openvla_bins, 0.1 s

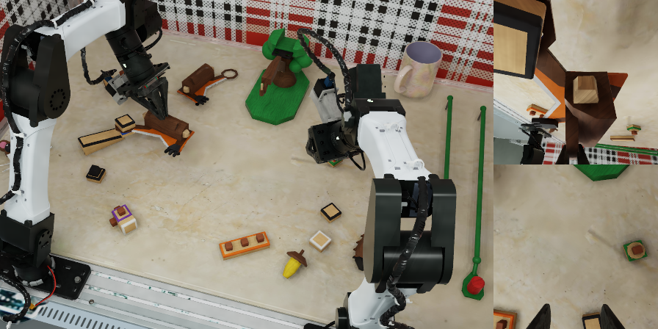R 139 -33 1067, -32 15 93, 91 -21 35, 40. L -175 -105 1142, 38 82 43, 50 -57 65, 8. Camera 952, 0 -64 -77

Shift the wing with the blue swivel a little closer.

128 128 128 128 128 128 109 128 134 135 127 127 127 0
